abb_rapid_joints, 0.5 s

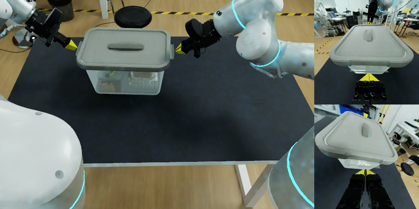R joints -85 56 -27 93 -52 55 8, 862 -62 161, 22 69 -69, 97 -6 26, 0. L joints 100 58 30 62 21 14 23, 884 338 163, -4 -70 -71, -100 6 0, 0. Camera 53 44 795, 65 -2 -76, -2 -100 1
T_ROB_R: MoveAbsJ [-85.1,56.1,-26.7,93.1,-52.2,54.8,8.0], vmax, fine, tool0;
T_ROB_R: g_MoveTo 0.0;
T_ROB_L: MoveAbsJ [100.2,57.5,30.5,62.5,21.4,13.7,22.5], vmax, fine, tool0;
T_ROB_L: g_MoveTo 0.0;

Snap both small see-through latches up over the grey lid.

T_ROB_R: MoveAbsJ [-86.4,56.8,-24.6,94.1,-51.8,53.8,8.5], vmax, fine, tool0;
T_ROB_L: MoveAbsJ [101.3,58.0,29.1,62.7,20.8,12.7,22.2], vmax, fine, tool0;
